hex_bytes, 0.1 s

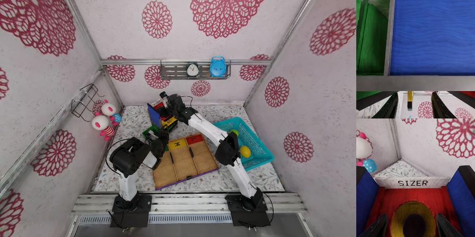R -104 564 564, -62 44 64, 72 0 70, 69. L -81 667 467, 19 -1 98, 0 -100 -1, 50. Camera 800, 0 77 64, 100 0 0

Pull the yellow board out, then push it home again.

8008008008008008004087FE7FD7FA80080080075F
